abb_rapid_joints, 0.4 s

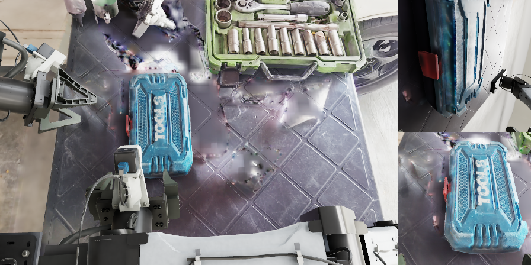R joints 92 136 127 -82 54 90, 119 74 159, 81 2 -58, 4 -100 1, 91. L joints -14 84 49 -32 54 -30, 255 188 143, 4 -84 -54, 5 -53 84, 92. Camera -2 0 704, 35 -6 -94, -2 -100 5
T_ROB_R: MoveAbsJ [92.3,136.3,126.9,-81.7,54.4,90.2], vmax, fine, tool0;
T_ROB_R: g_MoveTo 91.4;
T_ROB_L: MoveAbsJ [-13.8,83.6,49.1,-31.7,54.0,-30.2], vmax, fine, tool0;
T_ROB_L: g_MoveTo 92.2;

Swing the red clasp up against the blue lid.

Stop;
